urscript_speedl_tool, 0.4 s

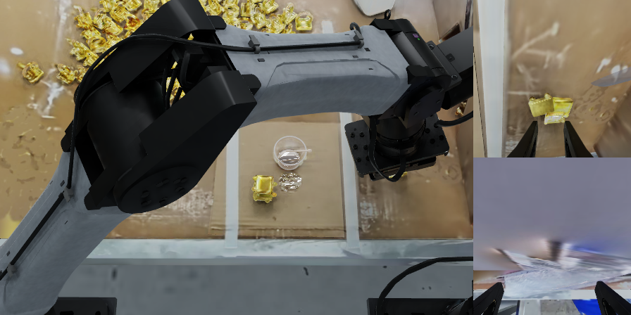R 530 480 216, 3 56 83, 100 -4 -1, 94. L 191 697 319, 20 98 4, 96 -20 18, 29. Camera 721, -1 90 43, 100 1 0

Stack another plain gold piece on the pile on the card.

speedl(in_tool([0.000, 0.000, 0.000, 0.00, 0.00, 0.00]), a=5) # right
rq_move(0) # right
speedl(in_tool([0.001, -0.005, 0.014, -0.01, 0.00, 0.00]), a=5) # left
rq_move(179) # left
